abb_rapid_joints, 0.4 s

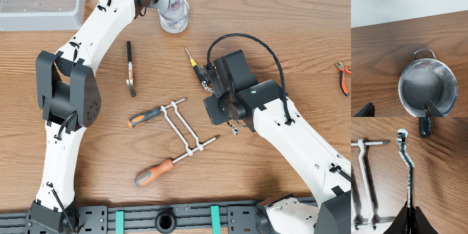R joints 24 77 50 -40 -1 0, 275 -131 111, 35 17 -92, 39 -92 -2, 8. L joints -25 139 129 -39 -7 -10, 589 27 151, 65 -15 -74, -19 -98 3, 42. Camera -19 -32 841, 34 1 -94, -1 -100 -2
T_ROB_R: MoveAbsJ [23.8,77.3,49.9,-40.2,-0.7,-0.2], vmax, fine, tool0;
T_ROB_R: g_MoveTo 8.2;
T_ROB_L: MoveAbsJ [-25.0,139.4,128.8,-38.7,-6.6,-9.6], vmax, fine, tool0;
T_ROB_L: g_MoveTo 42.5;

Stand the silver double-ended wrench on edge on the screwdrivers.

T_ROB_R: MoveAbsJ [24.2,77.0,49.8,-40.2,-0.5,-1.0], vmax, fine, tool0;
T_ROB_R: g_MoveTo 0.0;
T_ROB_L: MoveAbsJ [-25.3,141.6,128.7,-38.1,-7.7,-9.1], vmax, fine, tool0;
T_ROB_L: g_MoveTo 42.7;
